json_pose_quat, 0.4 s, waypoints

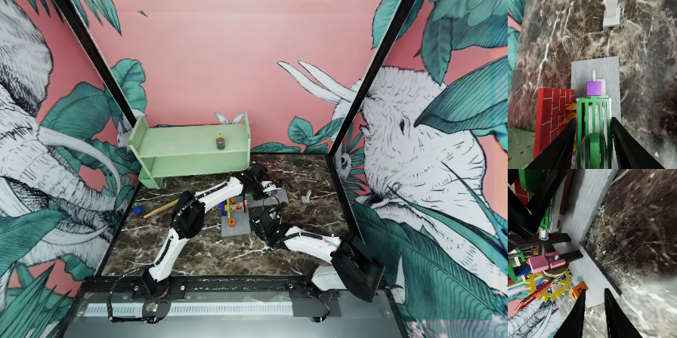R 249 -68 67, 56 35 -75, -54 -52 -66, 22. L 404 -128 78, 28 -48 -83, -96 -12 -26, 47. Camera -106 -46 891, 63 -2 -77, -1 -100 2
{"right": {"position": [0.249, -0.068, 0.067], "rotation": [0.296, -0.850, 0.388, -0.196], "gripper": 0.022}, "left": {"position": [0.404, -0.128, 0.078], "rotation": [0.081, 0.693, -0.659, 0.280], "gripper": 0.047}}

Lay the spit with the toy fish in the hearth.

{"right": {"position": [0.249, -0.068, 0.066], "rotation": [0.294, -0.850, 0.391, -0.196]}, "left": {"position": [0.402, -0.121, 0.077], "rotation": [0.081, 0.694, -0.659, 0.278], "gripper": 0.000}}
